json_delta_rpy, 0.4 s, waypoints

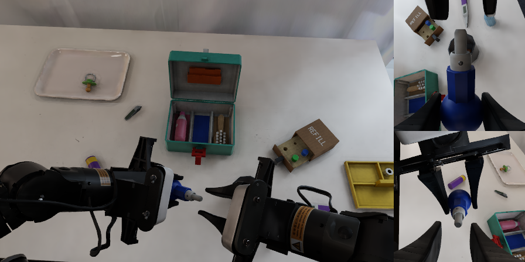R 129 -9 259, 34 77 -54, 94 -27 21, 28. L 163 58 212, 27 -66 -71, -88 13 -45, 37. Camera 6 10 693, 50 2 -87, 5 -100 1

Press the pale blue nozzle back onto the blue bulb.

{"right": {"position": {"x": -5.3, "y": -41.8, "z": -25.5}, "rotation": {"roll": -8.7, "pitch": 6.5, "yaw": -5.7}}, "left": {"position": {"x": -0.4, "y": 1.7, "z": -2.5}, "rotation": {"roll": -0.1, "pitch": -0.5, "yaw": 0.0}, "grip": 0.00}}
